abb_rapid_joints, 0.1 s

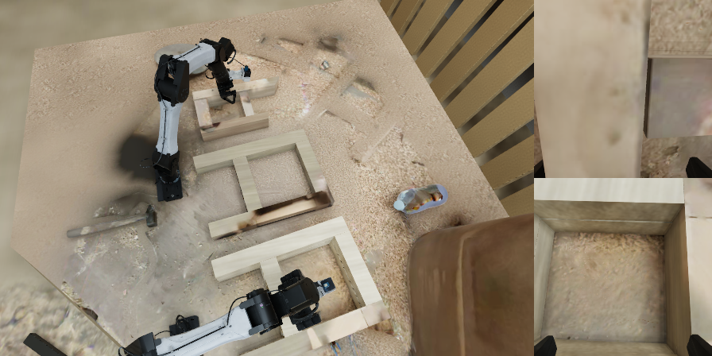R joints 9 83 69 -40 1 1, 378 -249 179, 58 8 -81, 14 -99 -1, 94. L joints 51 125 102 -63 12 50, 302 629 54, 21 -7 -98, 1 -100 8, 94. Camera 242 -306 1106, 10 43 -90, 97 -23 0
T_ROB_R: MoveAbsJ [9.4,83.3,68.8,-39.9,0.9,1.2], vmax, fine, tool0;
T_ROB_R: g_MoveTo 93.5;
T_ROB_L: MoveAbsJ [51.1,125.0,102.0,-62.8,12.0,49.6], vmax, fine, tool0;
T_ROB_L: g_MoveTo 94.1;

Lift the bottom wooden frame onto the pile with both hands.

T_ROB_R: MoveAbsJ [16.4,85.7,71.0,-41.4,6.7,9.4], vmax, fine, tool0;
T_ROB_R: g_MoveTo 94.6;
T_ROB_L: MoveAbsJ [51.3,125.3,105.4,-66.1,6.0,50.2], vmax, fine, tool0;
T_ROB_L: g_MoveTo 94.6;
